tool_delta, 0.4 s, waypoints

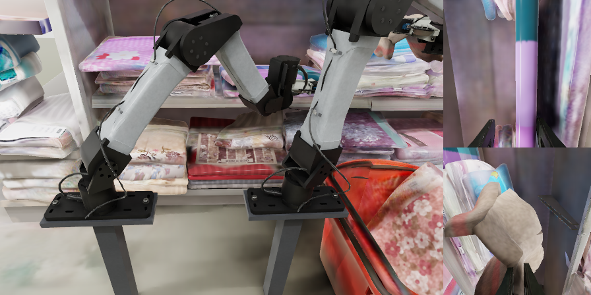R 499 104 732, -5 14 99, 5 -99 14, 12. L 188 274 835, 14 3 99, 2 100 -3, 45. Camera 319, 2 54 84, 100 -3 0

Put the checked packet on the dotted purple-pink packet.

R500508497497503495488 L503518498497502503499
